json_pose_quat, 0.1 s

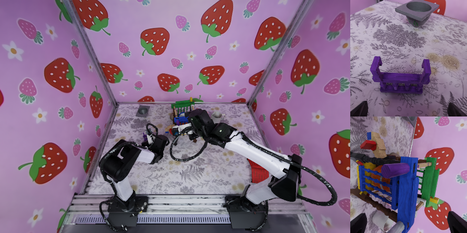R 330 -12 292, 76 32 -57, 54 18 82, 93. L 370 219 54, 81 36 -47, 43 -90 5, 91. Camera -124 55 882, 64 0 -77, 0 -100 -1
{"right": {"position": [0.330, -0.012, 0.292], "rotation": [0.247, 0.503, 0.729, 0.394], "gripper": 0.093}, "left": {"position": [0.370, 0.219, 0.054], "rotation": [0.094, -0.833, -0.200, -0.508], "gripper": 0.091}}

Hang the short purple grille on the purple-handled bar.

{"right": {"rotation": [0.247, 0.504, 0.728, 0.394], "gripper": 0.094}, "left": {"position": [0.363, 0.227, 0.046], "rotation": [0.109, -0.840, -0.190, -0.497]}}
